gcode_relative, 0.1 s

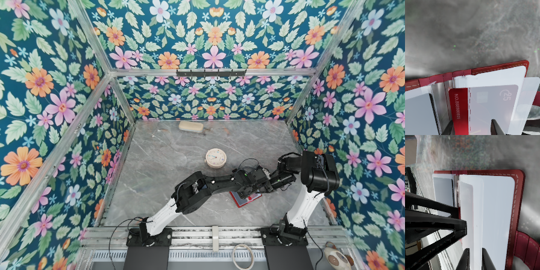R 205 -233 24, -21 79 -58, 25 -53 -81, 12. L 205 -181 22, 15 -30 -94, 41 -85 34, 36. Camera -110 62 911, 62 0 -78, 0 -100 0

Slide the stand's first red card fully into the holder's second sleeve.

T1 G91 G1 X-0.4 Y0.0 Z0.0 A0.0 B0.0 C0.0 S12.6
T2 G91 G1 X-0.4 Y1.6 Z-0.8 A0.2 B0.1 C0.0 S35.4
